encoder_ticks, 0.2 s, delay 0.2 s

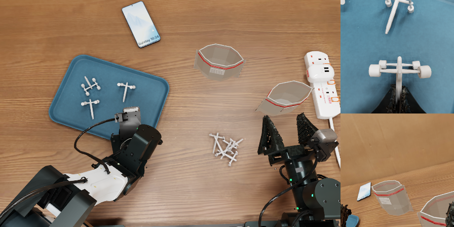R joints 0 2 1 1 -8 20, 242 -221 207, 99 14 0, 14 -93 -33, 86. L joints -37 90 20 19 -30 -31, 290 138 24, 73 7 -67, 9 -100 -2, 4. Camera 30 40 900, 32 -1 -95, -3 -100 0
2048,2067,2059,2060,1953,2270,86,1624,3071,2278,2262,1702,1699,4

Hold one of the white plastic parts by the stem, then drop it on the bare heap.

2026,2113,2074,2082,1920,2259,45,1594,3007,2256,2392,1727,1899,0
